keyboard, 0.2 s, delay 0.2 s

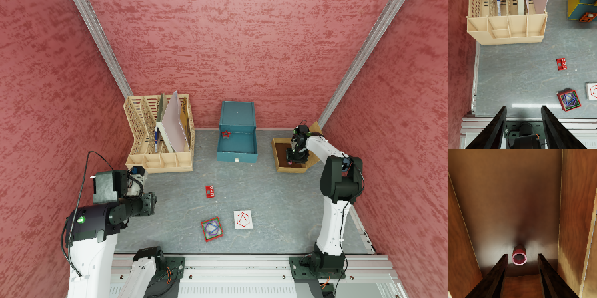R 386 768 532, 5 98 20, 99 -2 -12, 45. L -262 565 224, 0 86 51, 100 -1 1, 56. Camera 799, 1 78 63, 100 -1 0

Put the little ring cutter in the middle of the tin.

R> x1
